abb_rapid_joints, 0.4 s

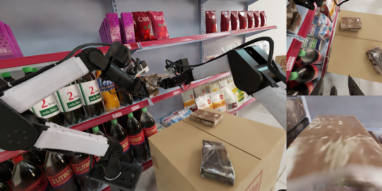R joints 40 133 116 -1 -9 -3, 508 156 635, 62 72 -30, 76 -65 -1, 76. L joints -30 46 64 -64 0 -1, 189 190 680, 61 -36 -71, -50 -87 1, 39. Camera -252 -8 827, 87 40 -30, 36 -92 -18
T_ROB_R: MoveAbsJ [39.9,132.7,115.9,-0.8,-8.7,-2.6], vmax, fine, tool0;
T_ROB_R: g_MoveTo 76.3;
T_ROB_L: MoveAbsJ [-30.5,45.5,64.4,-64.3,0.1,-0.7], vmax, fine, tool0;
T_ROB_L: g_MoveTo 38.8;

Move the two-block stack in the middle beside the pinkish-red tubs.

T_ROB_R: MoveAbsJ [38.7,119.7,95.7,5.6,-9.8,-3.2], vmax, fine, tool0;
T_ROB_R: g_MoveTo 35.5;
T_ROB_L: g_MoveTo 91.5;
